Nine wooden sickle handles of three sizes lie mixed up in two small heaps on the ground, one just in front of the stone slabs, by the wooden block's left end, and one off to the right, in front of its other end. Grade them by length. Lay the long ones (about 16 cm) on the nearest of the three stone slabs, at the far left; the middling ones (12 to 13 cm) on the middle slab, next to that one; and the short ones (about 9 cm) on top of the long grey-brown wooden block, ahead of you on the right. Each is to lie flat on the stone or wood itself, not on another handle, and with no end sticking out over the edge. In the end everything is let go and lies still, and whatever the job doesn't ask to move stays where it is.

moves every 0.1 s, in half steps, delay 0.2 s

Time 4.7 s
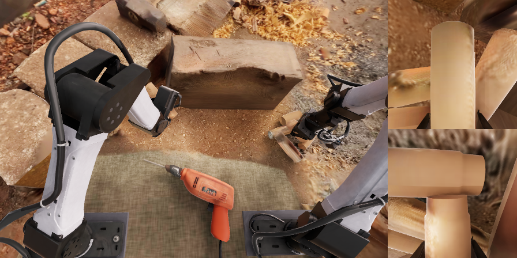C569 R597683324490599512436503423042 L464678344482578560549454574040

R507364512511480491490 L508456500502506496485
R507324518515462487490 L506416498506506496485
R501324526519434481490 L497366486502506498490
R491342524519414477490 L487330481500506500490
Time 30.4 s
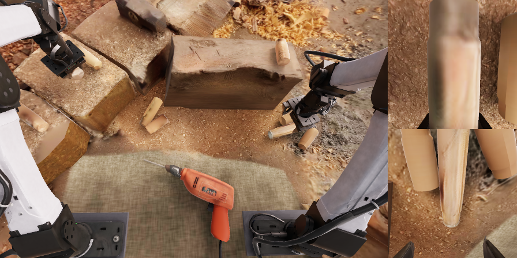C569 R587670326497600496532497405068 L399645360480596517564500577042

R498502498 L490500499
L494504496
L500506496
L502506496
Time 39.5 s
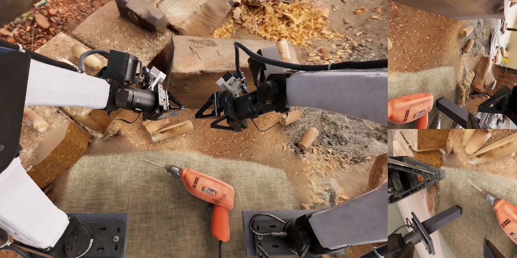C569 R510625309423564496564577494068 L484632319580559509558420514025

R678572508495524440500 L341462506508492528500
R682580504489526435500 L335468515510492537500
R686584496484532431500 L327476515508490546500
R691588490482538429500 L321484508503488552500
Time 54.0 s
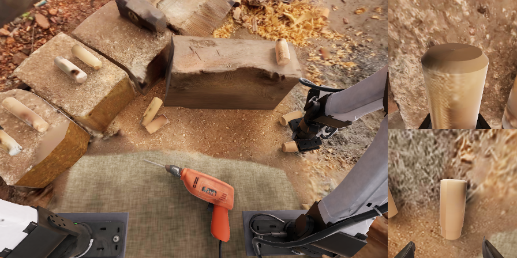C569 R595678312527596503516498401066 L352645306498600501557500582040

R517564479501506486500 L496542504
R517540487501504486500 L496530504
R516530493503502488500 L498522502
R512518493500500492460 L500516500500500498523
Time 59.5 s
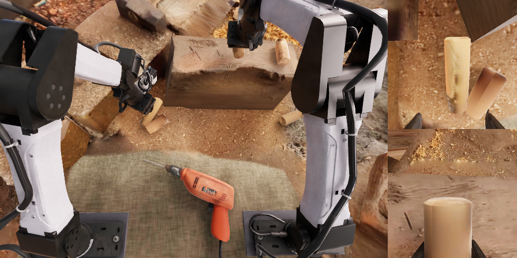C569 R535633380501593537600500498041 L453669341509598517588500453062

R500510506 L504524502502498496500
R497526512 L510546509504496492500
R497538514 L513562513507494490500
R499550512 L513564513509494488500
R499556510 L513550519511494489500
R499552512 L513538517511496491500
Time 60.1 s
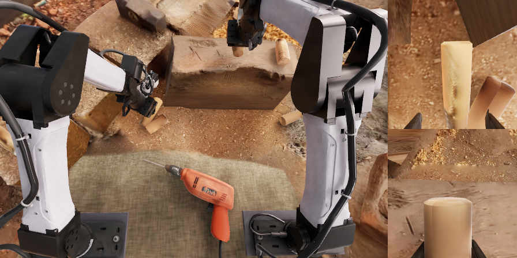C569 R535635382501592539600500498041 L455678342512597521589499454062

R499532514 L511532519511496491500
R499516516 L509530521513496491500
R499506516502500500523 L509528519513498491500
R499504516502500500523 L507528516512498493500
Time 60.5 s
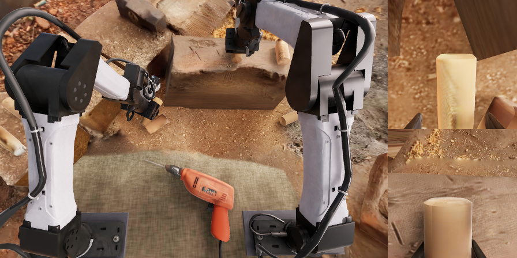C569 R535641381501593536600499498041 L456685345516595528589498454062

R499508514502500500516 L505516510508496494463
R499514510 L502508506504496496463
R500470500502500500500 L502498506502496496482
R499422490506500502500 L502496508502498498485
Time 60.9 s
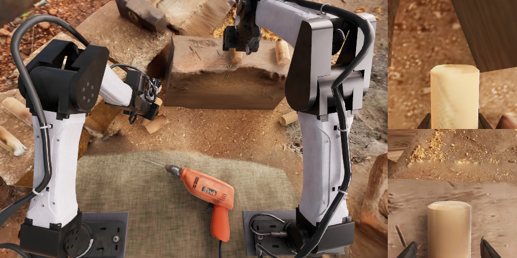C569 R535640383501592538600500498062 L457689346518593532589498454040

R505388472506502502500 L500498508502498498485
R512356461508506504500 L502498508502498498485
R548376428506520506500 L499454514506498496490
R583420402502534508500 L497412520510498497490
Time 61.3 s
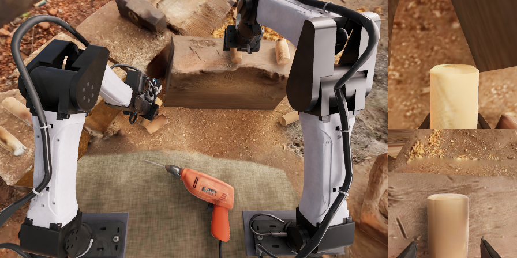C569 R536632379501593536600499498062 L457689346518593532589498454040

R612478384491550512500 L489364509510498497490
R633512381487564513500 L487322515512498497490
R632530383489572513500 L485298521516500497490
R624534386491576514500 L479298519516500497490
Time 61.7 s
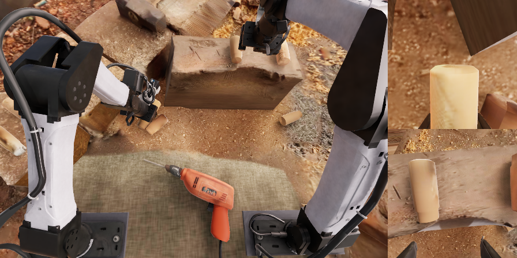C569 R550626363505594533598502479062 L457678341518594528589496455040

R622540394493580510500 L470314506512496499490
R624548400496582508500 L464326500508492500490
R621566410498582504500 L425354508504474502490
R619578416498580502500 L387374520502454502490
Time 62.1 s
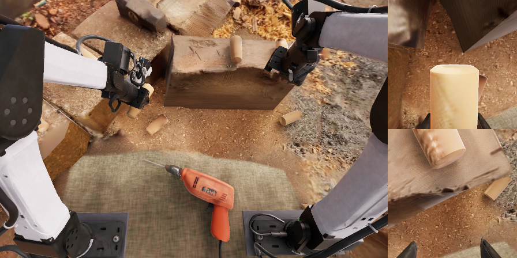C569 R569636347510597524583505444062 L454651339518594528590496457040

R608596434498576500500 L350396542504432506490
R599622443494572500500 L333406549505418510490
R575646452488560501500 L329416551509410513490
R556646461488552501500 L329426547509404515490
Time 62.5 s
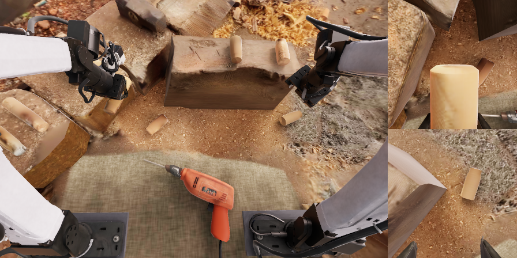C569 R588649341517596523556510418062 L435640339510597524599493485040

R535608478492534498500 L326444541511402517490
R530568496496522496500 L324464537511400517490
R526522507502514494500 L318490528511402515490
R524502507502512494500 L314502526511404515490
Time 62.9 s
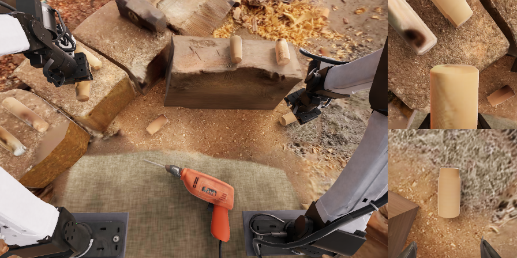C569 R592671336518598513541504409062 L410632346493596528595498532040

R520496497500510494500 L332522527513416517490
R518498493498508494500 L352538532515428517490
R517500489498508496500 L403540525511452515490
R517500489498508496500 L441534517505472510490
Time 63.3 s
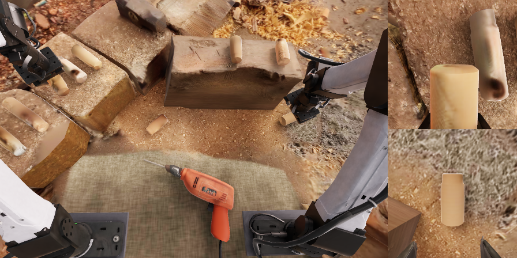C569 R593672338519597515539506408062 L385640351477594525572499570040

R513502491498506496500 L463506512505484510490
R508502492 L467482516507490512490
R502502494 L469470514507494512490
R500502496 L471470512503494512490
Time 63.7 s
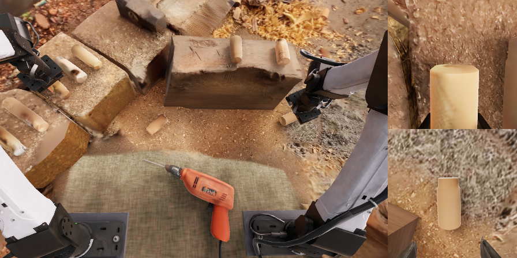C569 R595671337521597514537505407062 L381648351474594523564499576040

R498502496 L471470510503496510490
R498502496 L471470510503496510490
R498502496 L478478507504496508490
R498502496 L482484501502496506490
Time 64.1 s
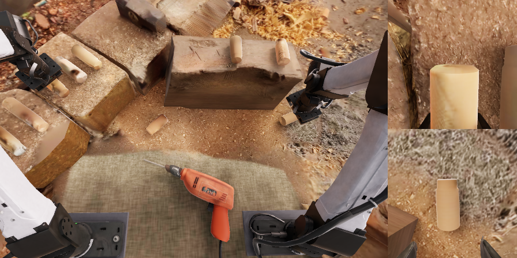C569 R596671337522597513536505407062 L380646353472593524564499577040

R498502496 L488488499
R498502496 L494488502
R498502496 L498490504
R498502496 L500490504
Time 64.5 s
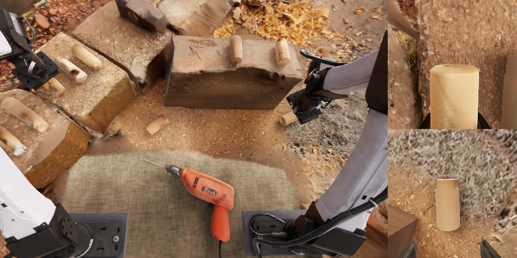C569 R596671337522597514536505407062 L378646352469592524563501578040

R498502496 L500492504
L502494500
L502494500
L502494500
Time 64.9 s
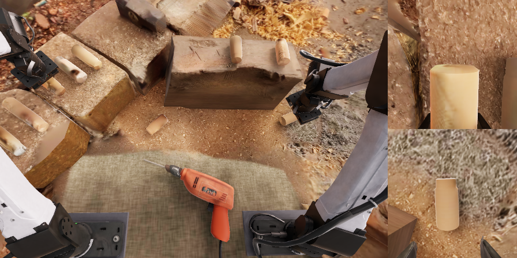C569 R595672337522597513536504407062 L378645353469592524562501578040

L502494500
L502494500
L502494500
L502494502
L502494500
L500496502
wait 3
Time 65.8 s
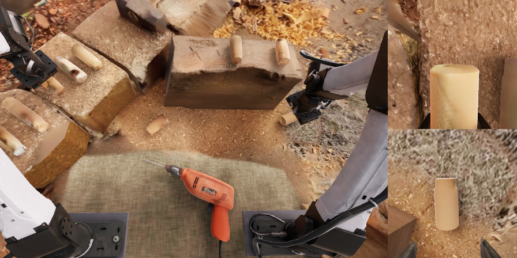C569 R595672337522597513536504407062 L377645353469592524562500578040

hold
R504520506502500498500 L500518504
R509540511506500494500 L498532508
R513572513509500490500 L497544510
R519592511511498487500 L498556508
R518584505509498486500 L498566504494502498490
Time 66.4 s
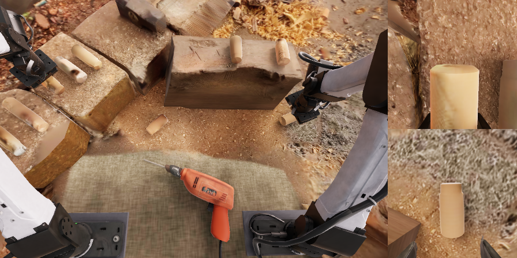C569 R597677340524595520536510407062 L377644354468591526562499578040

R516568499505498486500 L500574500492502496490
R514544503505498488500 L500564500492502498490
R514532505507498488500 L500550500494502498490
R510518505502498492462 L500540500496502498523
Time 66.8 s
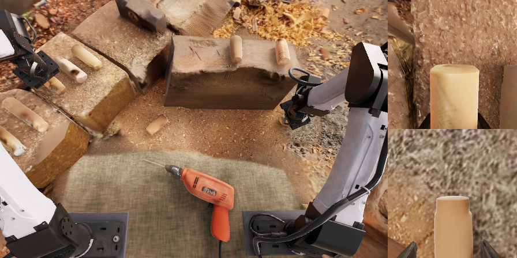C569 R599690341529592526538514408062 L377648355468591526562500578040

R506510498498500494462 L500538500496502498523
R504504498498500496482 L500540498494502498515
R504502500498500496484 L502540496494502498500
R504502500498500496484 L506494494498502498500
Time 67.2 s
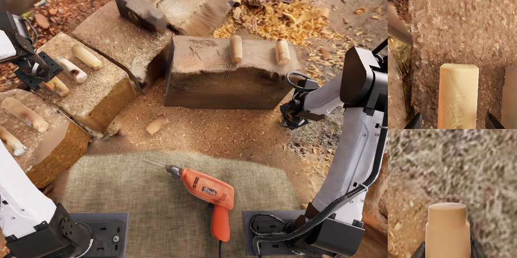C569 R599692342531591529538516409042 L376649356468591527562499578062

R504502500498500496484 L510440493502500500500
R508458504502500494490 L519408485502504500500
R509414511506500494490 L525382485506506502500
R506366494504492494490 L558400461500524502500
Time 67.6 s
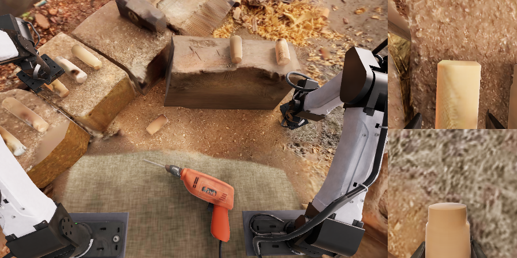C569 R599692342531591528538515409042 L377648353469592523562501578062

R508322502508484494490 L592442429488542499500
R504298508508470494490 L627486405476568495500
R492300504504460496490 L643506404472584493500
R466312506500446498490 L641510411476594491500
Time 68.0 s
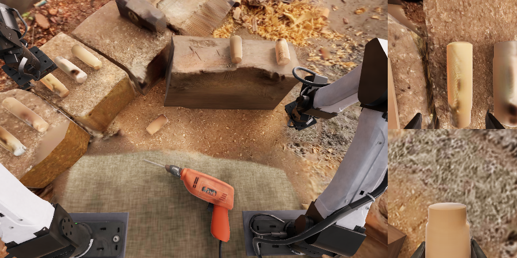C569 R600672336531591525544510411042 L386636344472593524573504569062

R449318515500436498490 L634508423480598491500
R428328540502430498490 L628512431486602491500
R411334561502424498490 L628518437491604489500
R390344600508420498490 L627526441495604488500
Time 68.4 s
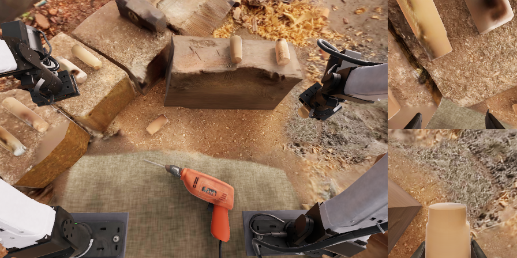C569 R595647332525594524565502424042 L406640330487597520596507529062

R381346624516420499490 L629532447497604486500
R374370639518422499490 L633542453501604486500
R368394643518426499490 L634548457503604486500
R370444647514432499490 L638568469507602484500
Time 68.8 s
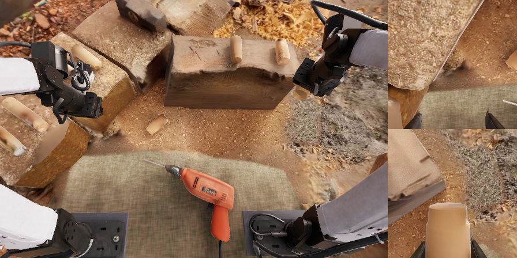C569 R579628346516594530589500455042 L424647322502598520598502479062

R370488637506436498490 L638590475505600484500
R395524621504448500490 L621612478501586486500
R416536610506456502490 L607614484499574488500
R448532575508472504490 L577586490497548490500
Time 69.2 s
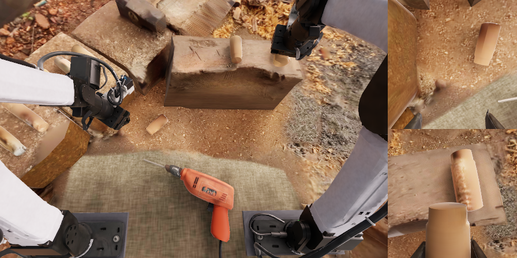C569 R561626369508593537599497485042 L444659324517596522576501435062

R465524550508482504490 L558556503498530492500
R472500531508488506490 L538520508502516492500
R475478527510490507490 L528506503502510492500
R473468525510492509490 L520502493498506494500
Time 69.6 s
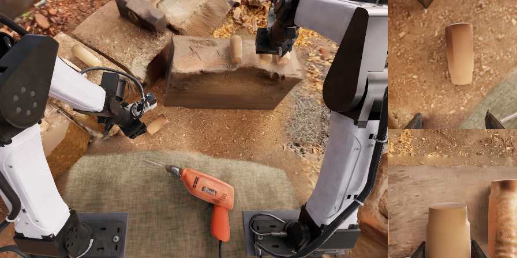C569 R558637376506593536600496495042 L452671324523596518563499422062

R475466525512494509490 L519502491498506494500
R475466523510494509490 L519502491498506494500
R475470521510494509490 L519504489496506494500
R477474517508496506490 L515504491496506496500
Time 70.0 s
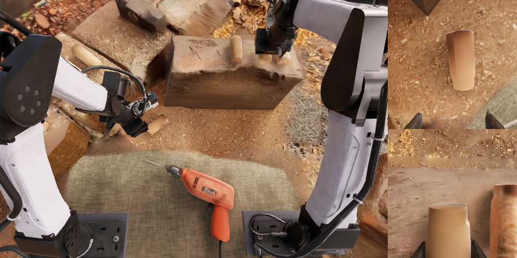C569 R557636377505593537600496496042 L452671324524595518562499422062

R481484509504496504490 L510502493
R490486505 L504500496
R496490504
R502494500
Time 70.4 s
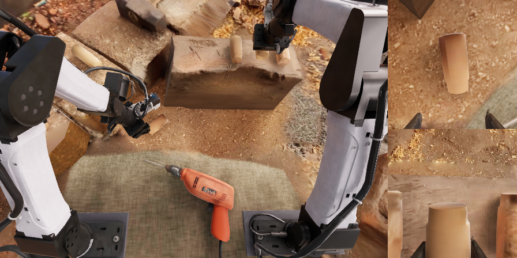C569 R554633380502592540600499498042 L454672323526595517560497420062

R502496498
R502496498
R502496498
R502496498
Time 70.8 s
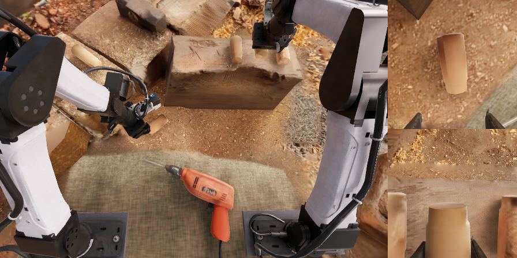C569 R554633380501592540600499498042 L454672323526595516560497420062

R502496500
R502496500
R502496500
R502496500
R502496500
hold
R502510506504500500490 L514518509505494490500
R501526512508500500490 L527534517507488478500
R501536512508500500490 L547564527514484463500
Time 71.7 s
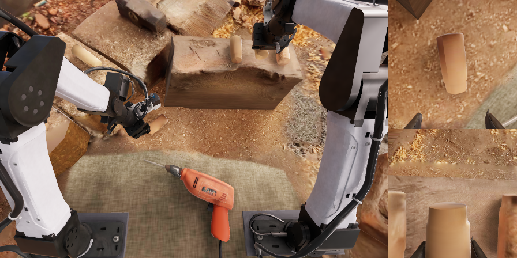C569 R554633380501592540600499498042 L454672324527595517560498420062

R502556496500500500490 L559582527519482451500
R503566488496500500490 L551574515516486455500
R503568488496500500490 L540556498510488462500
R503566482492500500490 L528528500509492472500
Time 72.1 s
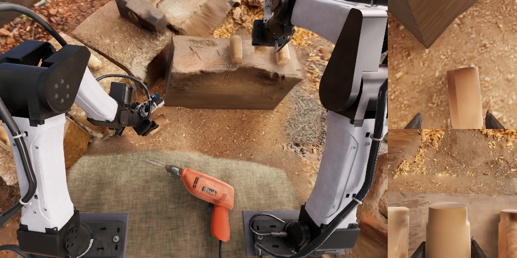C569 R554633385501587549600500498042 L462684332542584535564499423062

R503564478488500499490 L522514501507494478500
R503562478488500499522 L514508495501496484463
R503560478488500499522 L508504494499496490463
R503560478488500499515 L506500496498496494482
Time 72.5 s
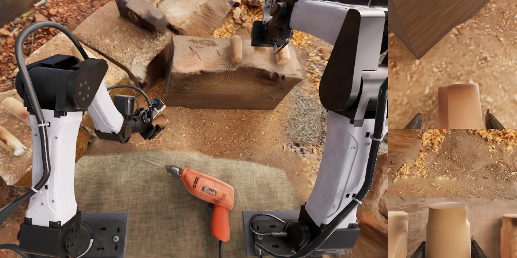C569 R554634385501586550600500498047 L465688333550576541566497425043

R503562476488500499500 L502498498498496496485
R502504470492500500500 L504500498498498496485
R500442466498500500500 L504500498498498496485
R503406446498500502500 L498462500502498496490
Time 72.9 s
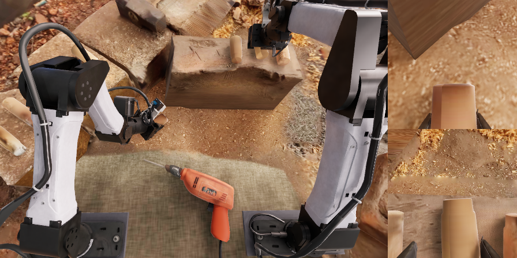C569 R555637384503587549600498498062 L465689333550576541567496426041

R511366447506500502500 L490426501508500496490
R525338437512500503506 L480384491506496498490
R536342424512500503506 L476350497508492498490
R540376432510500503500 L477330513508482502490
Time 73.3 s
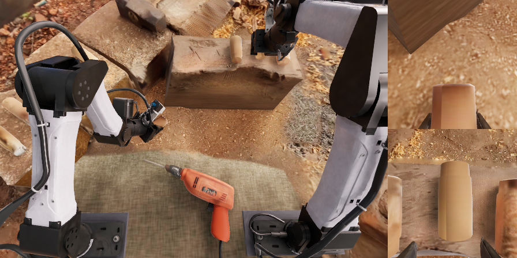C569 R555628372502591542600498499065 L465684328551577539567493426041

R537404448508500500500 L485330519506474504490
R518440471506498500500 L500336540504464506490
R507462484 L513344557502456508490
R502470492 L530360580501450510490
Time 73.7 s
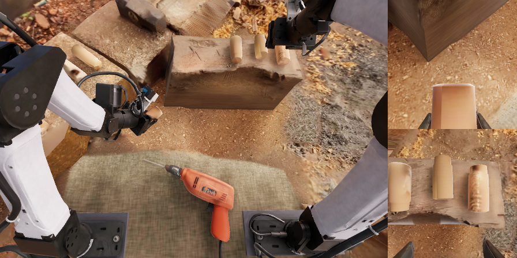C569 R560614363502590544600498498068 L463657329547577544574493433041

R504470494 L538364608507442510490
R504468494506502502500 L545372629512438509490
R504468494506502502500 L547378633514434507490
R504470496506502502500 L551392641516434505490
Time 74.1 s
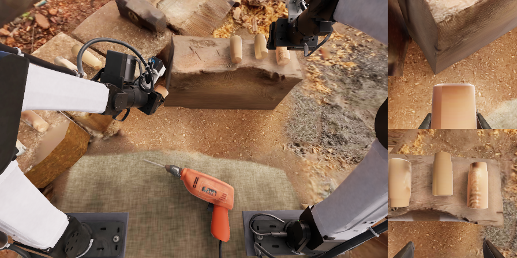C569 R560614363502590544600499499068 L473640340534581547586494449041

R504476498 L553416641514434507490
R502490498 L551452637512438507490
L553466637514442507490
L545494627516450505490
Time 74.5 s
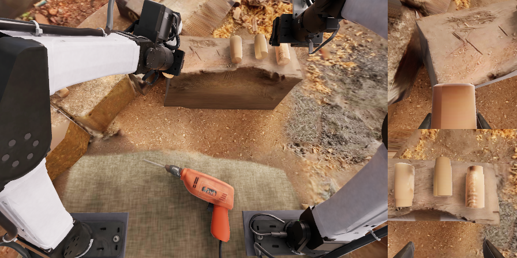C569 R561610363501589546600499499068 L488626363519580557596497472041

L536516614516456505490
L510532573512466505490
L492536542510476507490
L483512521508484506490
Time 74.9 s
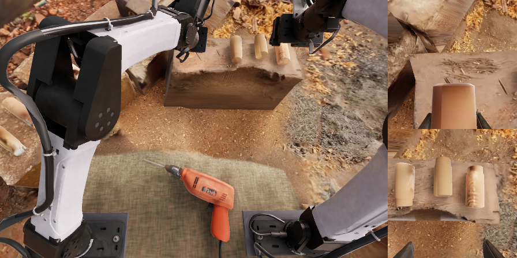C569 R561610362501589546600499499068 L498631380508577563599498490041

L487484521510488505490
L489470521512490505490
L489468519512492505490
L487476515510492505490
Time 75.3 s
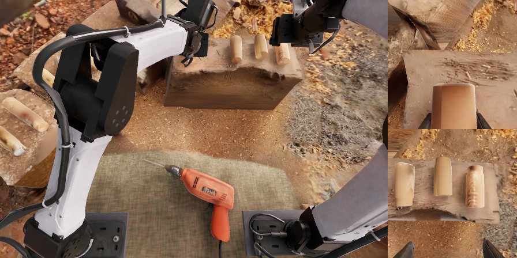C569 R561610362501589546600499499068 L498636381505578563600498494041

L489476513510494505490
L489478511508494504490
L493480510506496502490
L498484506
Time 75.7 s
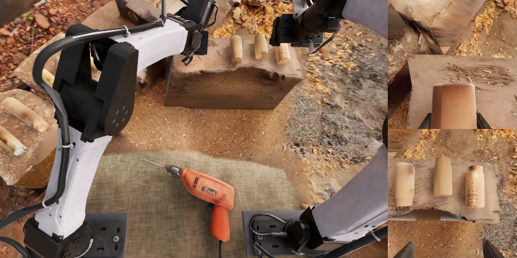C569 R561610362501589546600499499068 L497635382503576565600500496041

L500488504
L500492500
L500492500
L500494500
